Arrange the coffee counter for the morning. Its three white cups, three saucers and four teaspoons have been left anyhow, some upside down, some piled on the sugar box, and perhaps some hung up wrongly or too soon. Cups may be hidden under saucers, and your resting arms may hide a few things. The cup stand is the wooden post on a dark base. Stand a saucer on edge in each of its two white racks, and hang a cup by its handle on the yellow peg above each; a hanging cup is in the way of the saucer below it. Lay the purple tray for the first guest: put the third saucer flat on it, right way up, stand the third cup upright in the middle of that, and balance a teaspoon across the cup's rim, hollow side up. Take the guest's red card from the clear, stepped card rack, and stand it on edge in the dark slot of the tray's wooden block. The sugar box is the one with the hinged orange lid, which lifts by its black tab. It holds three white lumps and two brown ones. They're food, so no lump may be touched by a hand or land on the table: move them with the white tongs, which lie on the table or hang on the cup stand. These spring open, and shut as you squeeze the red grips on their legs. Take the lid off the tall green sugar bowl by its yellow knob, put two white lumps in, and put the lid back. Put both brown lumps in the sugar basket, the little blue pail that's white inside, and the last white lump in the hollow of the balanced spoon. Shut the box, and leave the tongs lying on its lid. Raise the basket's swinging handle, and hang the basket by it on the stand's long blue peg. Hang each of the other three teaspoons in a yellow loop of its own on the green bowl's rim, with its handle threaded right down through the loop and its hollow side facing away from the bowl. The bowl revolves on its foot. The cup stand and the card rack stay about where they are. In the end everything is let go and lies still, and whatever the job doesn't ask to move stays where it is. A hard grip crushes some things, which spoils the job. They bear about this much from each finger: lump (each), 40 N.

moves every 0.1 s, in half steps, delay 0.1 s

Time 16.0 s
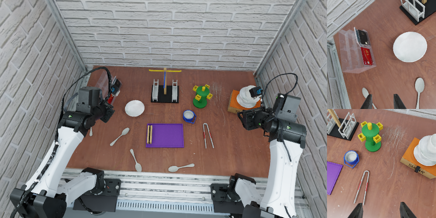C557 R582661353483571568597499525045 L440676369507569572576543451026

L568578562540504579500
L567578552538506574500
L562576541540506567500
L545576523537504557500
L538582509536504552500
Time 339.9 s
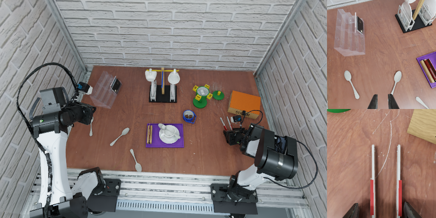C557 R590730367482567572597501523055 L428664358525571566594500465014

R509496529505506496500
R509496522503506497500
R507496517501506497500
R507496517501506497500
R507496515501506496500
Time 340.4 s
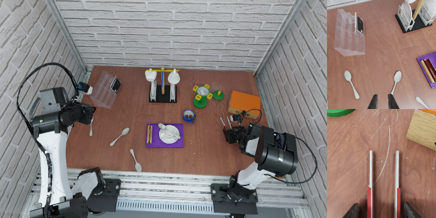C557 R590730369482565574597500523055 L428664358525571566594500465014

R507496515501504496500
R508496512
R507496510
R504496507500502500495
R501496504500500500495
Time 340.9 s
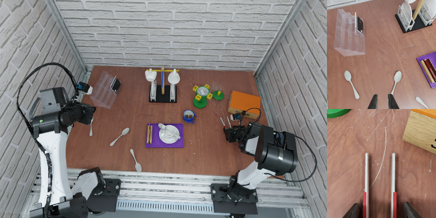C557 R591730370485566574598499521054 L428664358525571566594500465014

R501496502500500500492
R498496501502500499492
R498496501502498499492
R498496501502498499492
R500496500502500499492
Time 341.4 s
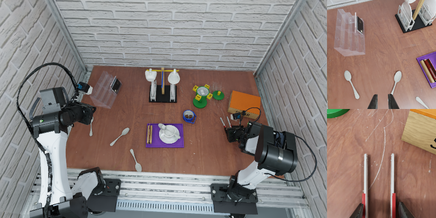C557 R591730371485566574598499521041 L428664358525571566594500465014

R500496500502500499492
R500496500502500499492
R500496500502500499492
R500496500502500499492
R500496500502500499492
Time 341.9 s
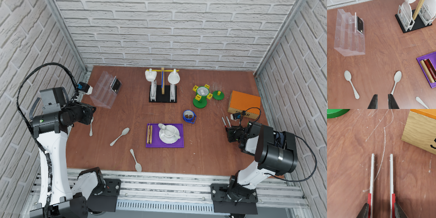C557 R591730371485566574598499521030 L428664358525571566594500465014

R500496500502500499492
R500498500502500499492
R500500500500500500492
R499500498500500500492
R499500498500500500492
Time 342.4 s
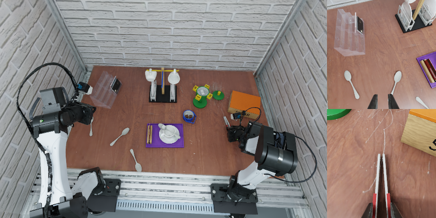C557 R591730371485566574598499521022 L428664358525571566594500465014

R499500498500500500495
R499502498500500500495
R499502498500500500506
hold
hold
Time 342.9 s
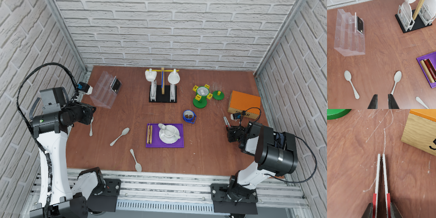C557 R591730371485566574598499521022 L428664358525571566594500465014

hold
hold
R500488500
R500478500
R498464494497500503500
R494458489489500506500
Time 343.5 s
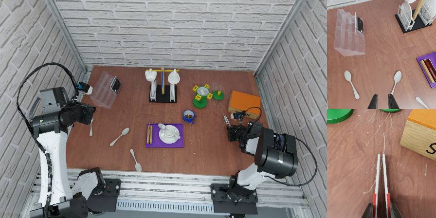C557 R591727371486564575598498521022 L428664358525571566594500465014

R509448495487512506500
R523438505489524506500
R543446518489552506500
R559456525488574508500
R570456536488596508500
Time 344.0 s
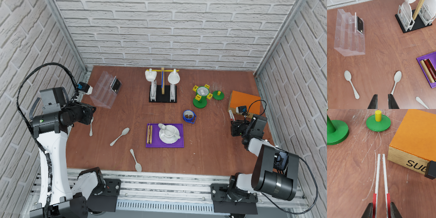C557 R594715373495564577600498509022 L428664358525571566594500465014

R584448545492610507500
R587440554497616505500
R590448551497618503500
R585472542494616502500
R580486533494612500500
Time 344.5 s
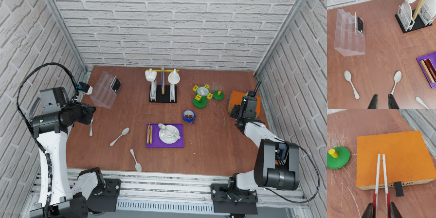C557 R603704385534566567589502454022 L428664358525571566594500465014

R577502530493610498500
R574510527492608496500
R567512525492600494500
R558512517492590494500
R549510522494574494500
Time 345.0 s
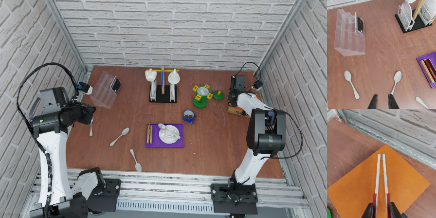C557 R613704398563568537548503412022 L428664358525571566594500465014

R541510531498560492500
R533524512493540492500
R526542490489528491500
R520534470484518490500
R519518475486512490500
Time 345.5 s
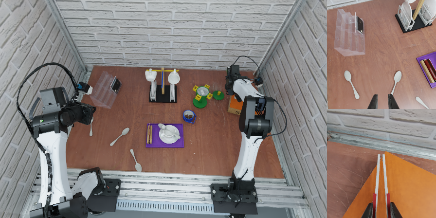C557 R616709406570569521522507403022 L428664358525571566594500465014

R519504479488510489500
R519498481490508489500
R517498482488508489500
R518498484488506489500
R515500487491506490500
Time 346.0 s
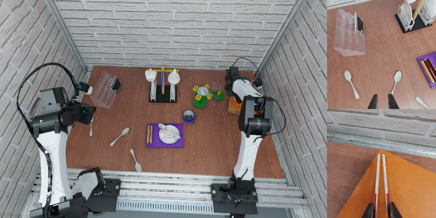C557 R616710405571569518520505402022 L428664358525571566594500465014

R511502488491504492500
R506500492494502496500
R503498497
hold
hold
